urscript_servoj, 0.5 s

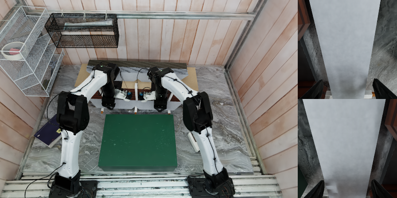R joints 28 137 121 -74 0 -60, 412 -95 53, 0 0 -100, 100 -7 0, 74. L joints -17 131 114 -72 1 77, 426 169 62, 0 0 -100, -100 7 0, 74. Camera -123 -11 898, 56 -2 -83, -2 -100 1
servoj([0.4876, 2.3895, 2.1117, -1.2941, 0.0070, -1.0455]) # right
rq_move(48) # right
servoj([-0.2981, 2.2947, 1.9873, -1.2652, 0.0150, 1.3384]) # left
rq_move(47) # left

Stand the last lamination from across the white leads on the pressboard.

servoj([0.4886, 2.3758, 2.0973, -1.2827, 0.0074, -1.0369]) # right
servoj([-0.2971, 2.3050, 1.9829, -1.2593, 0.0126, 1.3399]) # left
rq_move(49) # left
